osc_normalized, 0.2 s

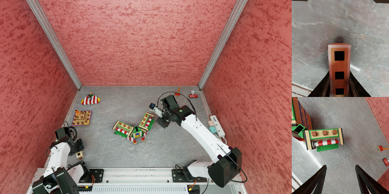R 284 -142 194, 43 26 -87, 81 -54 24, 69. L 151 390 23, 22 12 -97, 49 -87 1, 31. Camera -122 -36 893, 63 -1 -77, -1 -100 1

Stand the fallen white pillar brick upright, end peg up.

[0.000, 0.000, 0.000, 0.000, 0.000, 0.000, -0.49, 0.078, 0.014, 0.228, 0.002, -0.002, -0.036, 0.61]
